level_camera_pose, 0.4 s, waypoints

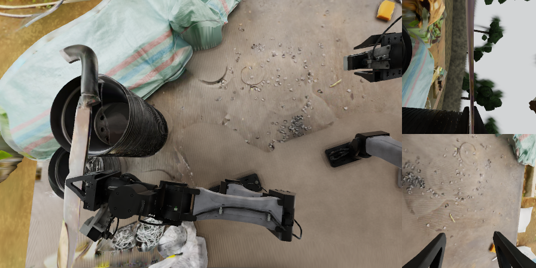R 326 647 284, -43 85 32, -9 -39 91, 61. L -370 483 -33, -99 -4 17, 1 -99 -17, 4. Camera 944, -16 98 14, 99 16 0
R582662321457585532491461591061 L407621242401496517501401483004

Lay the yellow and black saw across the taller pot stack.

R581662321457585531490461591062 L407624241401497515500401483000
